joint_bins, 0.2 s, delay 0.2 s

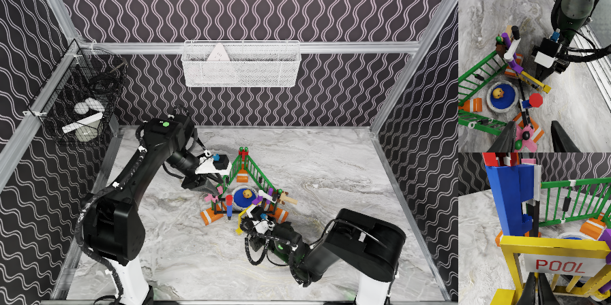R joints 54 108 22 69 9 3, 262 12 73, 69 68 -26, 70 -71 0, 4. L joints -16 104 100 -85 46 89, 290 97 230, -18 -68 -71, -96 26 -1, 39. Camera -125 56 891, 63 1 -78, 0 -100 -1

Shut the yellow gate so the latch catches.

122 125 125 127 114 124 4 128 128 128 128 128 128 108
